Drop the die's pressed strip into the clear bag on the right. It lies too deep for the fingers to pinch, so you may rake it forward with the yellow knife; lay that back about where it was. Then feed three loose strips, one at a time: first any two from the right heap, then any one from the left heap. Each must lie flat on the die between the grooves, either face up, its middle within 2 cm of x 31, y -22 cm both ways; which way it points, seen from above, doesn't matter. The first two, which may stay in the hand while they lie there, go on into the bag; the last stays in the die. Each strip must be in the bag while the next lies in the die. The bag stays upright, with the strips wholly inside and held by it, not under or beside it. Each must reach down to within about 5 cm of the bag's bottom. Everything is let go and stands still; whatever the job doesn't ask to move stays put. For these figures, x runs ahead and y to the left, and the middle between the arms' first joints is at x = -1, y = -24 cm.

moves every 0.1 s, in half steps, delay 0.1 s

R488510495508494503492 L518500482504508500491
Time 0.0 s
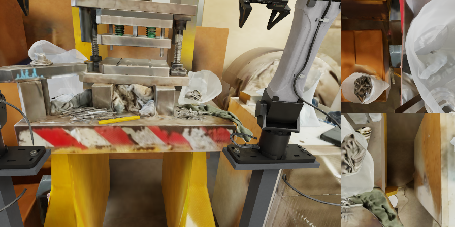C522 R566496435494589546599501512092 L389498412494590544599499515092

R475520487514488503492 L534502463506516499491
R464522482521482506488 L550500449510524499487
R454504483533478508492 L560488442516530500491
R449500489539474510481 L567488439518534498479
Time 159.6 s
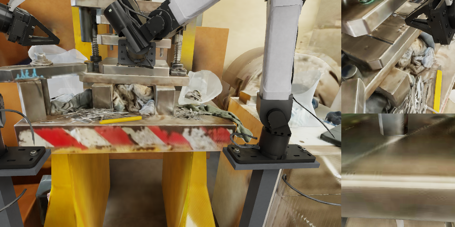C522 R474526426485533593599502516004 L429512392567538563563516424029

R490556497496498483497
R492548497497498488497
R494540497497498490497
R498520500498500496497
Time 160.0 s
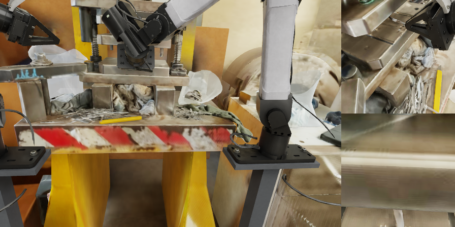C522 R473529426486534593599498516004 L429512392567538563563516424029

R500502500500500500497
hold
R498504500
R498504500
R498504498
R498504498
R498504498
R498504498
R498504498
R498504498
R500504500
R500504500
R500504500
R498504498
R494506497
R488510495500498498497
R486512497
R488510497
R488512497
R490514497498498496514
R490516497498498496512
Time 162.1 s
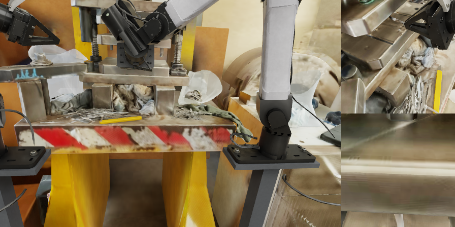C522 R473528426486534593599499515004 L429512392567538563563516424029

R490516497498498496508
R492518497
R492518497
R492518495
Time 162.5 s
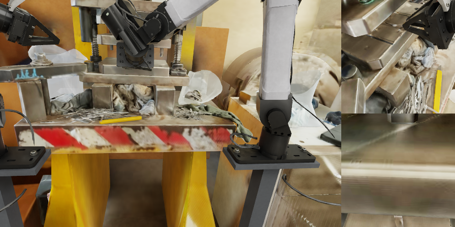C522 R473528427486534593599499515016 L429512392567538563563516424029

R496518498
R500516500498500496500
R500516500
R498516500
R498516500
R498516500
R498516500
R498516500
R498516500
R498514500
R498514500
R498514500
R498514500
R498514500
R500512500
R500508500
hold
R500504500
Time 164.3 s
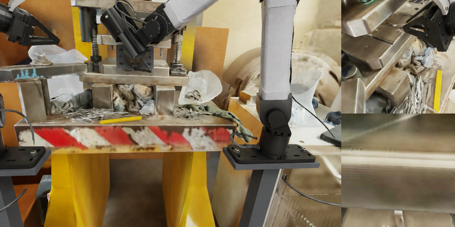C522 R473529427486534593599498515016 L429512392567538563563516424029

hold
R500504500
R498504500
R498504500
R498504498
R498504498
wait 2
R504500482500496500500
R508498467500492500500
R511492449500486502505
R516484441502484504505
R519472450501486508500
R516462459503488512500
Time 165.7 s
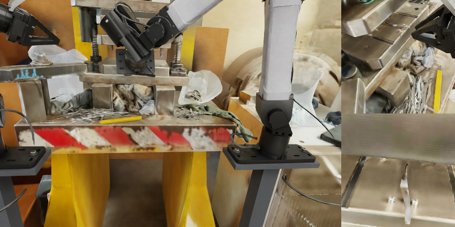C522 R473531420481535592598496521020 L429512392567538563563516424029

R516468465501490510500
R516476467501490508500
R513478471501492508500
R515480473501492506500
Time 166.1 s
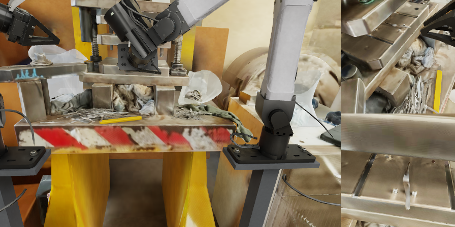C522 R474528415476534591597498526020 L429512392567538563563516424029

R515480475501492508500
R515480475501492508500
R514480477501494508500
R510480483501494506500
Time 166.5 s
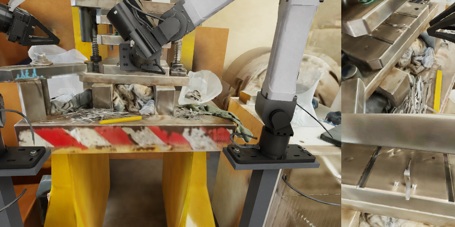C522 R475527413474534590596499528020 L429512392567538563563516424029

R511482487501496506500
R513486491499498506500
R513486491
R513486491
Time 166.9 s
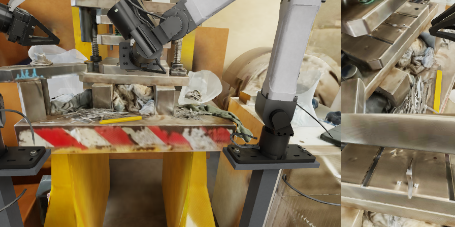C522 R475527412472533590596500529020 L429512392567538563563516424029

R511486491501498506500
R511484491501498506500
R511484491501498506500
R511484491501498506500
R511484493501498506500
R511484493501498506500
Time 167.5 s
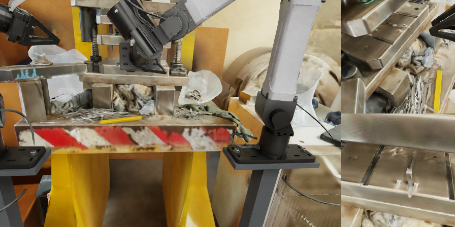C522 R475527411472534590596499530020 L429512392567538563563516424029

R509486495499498506500
R509490495
R507492495
R507492495
R507492495
R507492495
R507494495
R507492495
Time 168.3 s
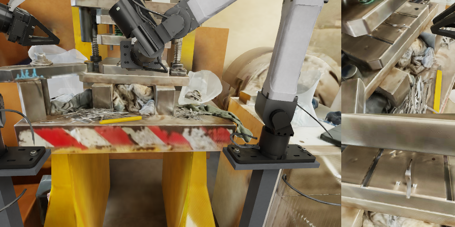C522 R475526411472533590595500530020 L429512392567538563563516424029

R506494497
R506498497
R504500496
R504500496
R504500496
R504500496
R504500496
R504500496
R504500496
R504498496
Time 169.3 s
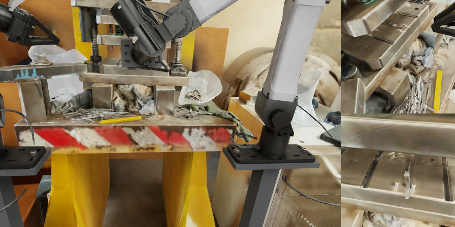C522 R476525411471533590595501530020 L429512392567538563563516424029

hold
hold
hold
hold
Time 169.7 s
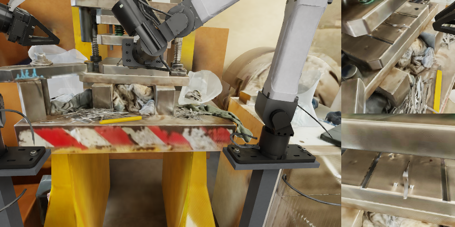C522 R476524411471533590595502530020 L429512392567538563563516424029

hold
R493510489496490498500
R488518481494482495500
R481524474490474495500
R473522471490470495500
R466524464488464495500
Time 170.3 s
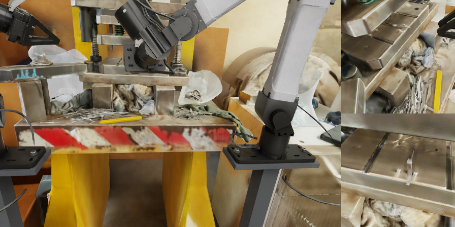C522 R477528409468536588594499535020 L429512392567538563563516424029

R462528458485458492500
R462534458483454492500
R462536458483454492500
R458548459483452490500
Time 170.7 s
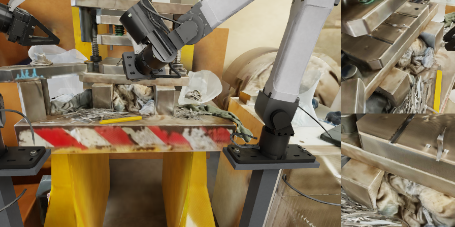C522 R474534403455546577585496553020 L429512392567538563563516424029

R454556461481452488500
R446556462481452488500
R440558463481452490500
R431562469483452490500
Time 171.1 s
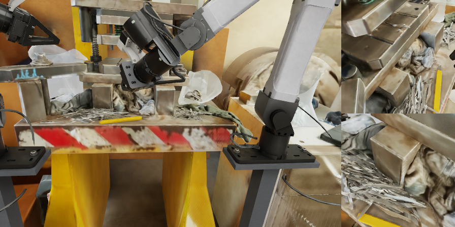C522 R471540397445555563573495568020 L429512392567538563563516424029

R427554472485456494500
R428536478488462499500
R431522483490468503500
R433508489491474507500
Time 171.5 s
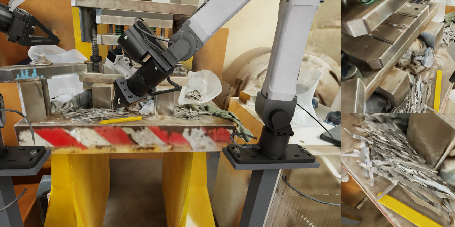C522 R466552392440566546558495581020 L429512392567538563563516424029

R438506493493478507500
R444508496493480507500
R450506499495484508500
R452504499495486508500
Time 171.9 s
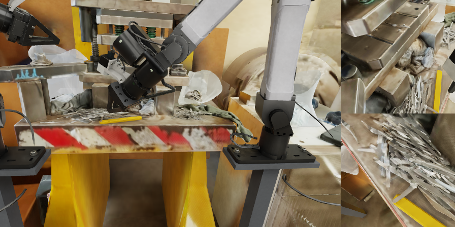C522 R461556390438569537549498587020 L429512392567538563563516424029

R452502501495486508500
R453498503497488508500
R461496506497492508500
R469496505499496508500
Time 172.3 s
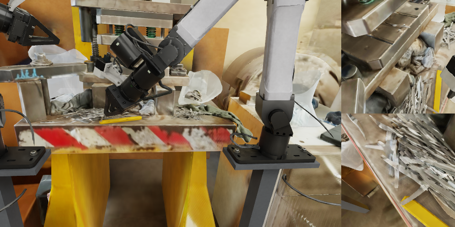C522 R460558389437571533545499589020 L429512392567538563563516424029

R471496505499496508500
R471496507499498508500
R471494507499498508500
R471494507499498508500
R471496507499498508500
R471494507499496508500
R471494507499496508500
R471494507499498508500
R471494507499498508500
R471496507499498508500
R471496507499498508500
R471494507499496508500
R471494507499496508500
R452500521499500508500
R434506535501504508500
R421514542501506508496
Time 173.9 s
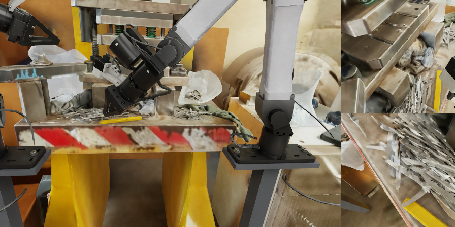C522 R458558390437571533545499589020 L429512392567538563563516424029

R419518540501506508500
R426520534499504506500
R432522535500504504500
R449516529
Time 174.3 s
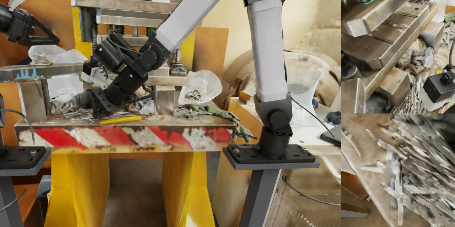C522 R449562394439571534547499588017 L429512392567538563563516424029

R461520524498502502500
R470526519
R472532519498502500500
R476536518498500498500
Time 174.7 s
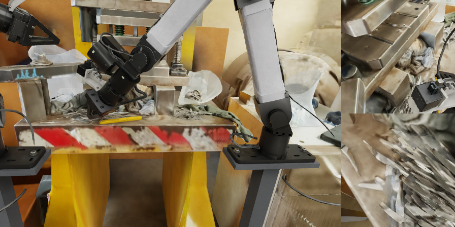C522 R446564395439572534548498588017 L429512392567538563563516424029

R476528516
R476520516
R480518516
R487518513
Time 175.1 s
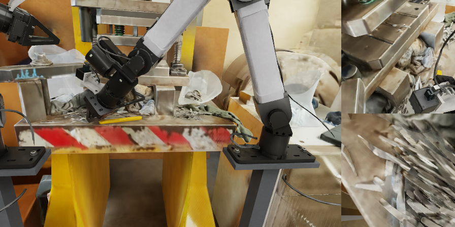C522 R445566396440573534548498588017 L429512392567538563563516424029

R491516509498500500500
R495512506
R502512502498500498500
R506510499
R506510501
R506510505
R505510507
R506510505
R506510505
R505510507
R505510507
R505510507
R505510507
R505510507
R504510502
R504508500
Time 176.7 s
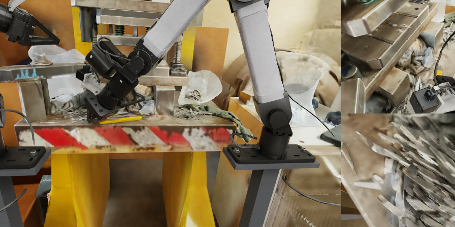C522 R445567395440573534548498588017 L429512392567538563563516424029

R504508498
R502508500
R504508498
R504508498
R504508500
R504508500
R504508500
R504508498
R502508498498500496484
R504508498498500496484
R500506500
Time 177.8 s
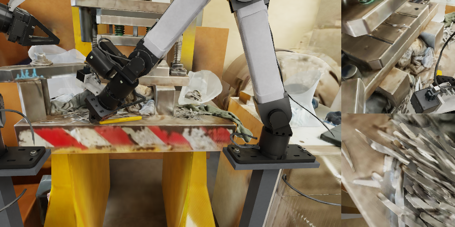C522 R446567395441573534548498588005 L429512392567538563563516424029

R500506500
R500504500
R500506500
R500504500
R500504500
R500506500
R500504500
R500504500
R500506500
R500506500
R500506500
R500504500
R500506500
R500504500
R500504500
R488496501500500502496
R474484501501500506496
R470486501501500506496
R468486503501500506496
R465488506501500506496
R461490508501500508496
